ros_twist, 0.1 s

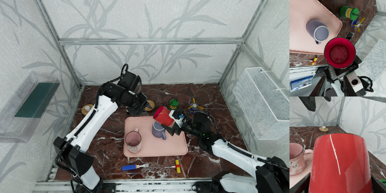R 300 -67 203, 58 78 -24, 81 -53 23, 86. L 297 38 292, 16 -60 -78, 52 -62 59, 29. Camera -116 57 889, 64 -1 -77, -1 -100 0

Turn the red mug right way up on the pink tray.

right_twist: {linear: {x: 0.005, y: 0.017, z: -0.022}, angular: {x: 0.01, y: -0.38, z: 0.01}}
right_gripper: {position: 0.045}
left_twist: {linear: {x: 0.000, y: 0.000, z: 0.000}, angular: {x: 0.00, y: 0.00, z: 0.00}}
left_gripper: {position: 0.030}
